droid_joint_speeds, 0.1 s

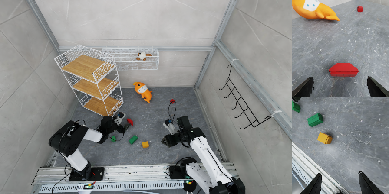R joints 11 51 39 -58 -28 -11, 162 -189 128, 19 52 -83, 49 -79 -38, 58. L joints -25 99 25 45 17 10, 337 93 61, 64 -62 -45, -70 -72 0, 87. Camera -135 -50 904, 65 -1 -76, -2 -100 0

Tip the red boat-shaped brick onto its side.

[0.00, 0.00, 0.00, 0.00, 0.00, 0.00, 0.34, -0.12, 0.36, 0.18, 0.29, -0.11, -0.08, 0.01]
